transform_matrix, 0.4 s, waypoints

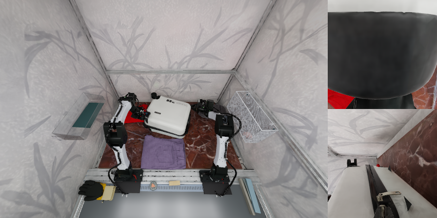R 577 -208 116, 50 84 -20, -1 -23 -97, 3. L 412 244 164, 14 -30 -94, -91 33 -24, 44. Camera -113 46 892, 64 1 -77, 1 -100 -1
right matrix: 0.865 -0.009 0.502 0.577 -0.490 -0.228 0.841 -0.208 0.107 -0.974 -0.201 0.116; gripper: 0.003
left matrix: -0.385 -0.913 0.137 0.412 -0.893 0.331 -0.305 0.244 0.233 -0.240 -0.943 0.164; gripper: 0.044

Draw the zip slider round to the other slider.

right matrix: 0.882 -0.002 0.472 0.587 -0.462 -0.212 0.862 -0.170 0.098 -0.977 -0.187 0.113; gripper: 0.000
left matrix: -0.425 -0.899 0.105 0.408 -0.879 0.382 -0.286 0.236 0.217 -0.214 -0.952 0.156; gripper: 0.000
